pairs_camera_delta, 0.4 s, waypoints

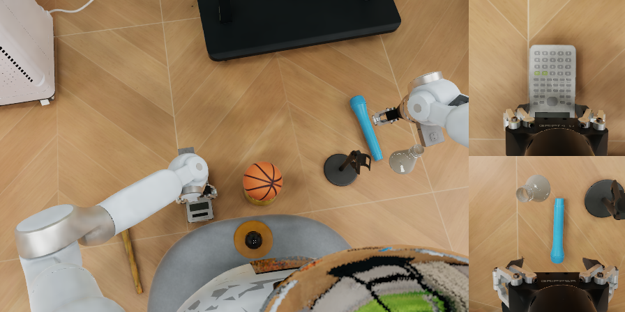R 445 -118 1100, 12 -3 99, -95 30 12, 101. L -113 139 1226, 0 33 94, 99 -15 5, 77. Camera 1244, 0 -33 -94

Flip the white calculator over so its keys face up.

R: position x=+0 y=+0 z=+0 rotation rx=+0.0 ry=-0.1 rz=+0.0 grip=+1 | L: position x=+0 y=+5 z=+21 rotation rx=-0.1 ry=+0.0 rz=+0.1 grip=-41
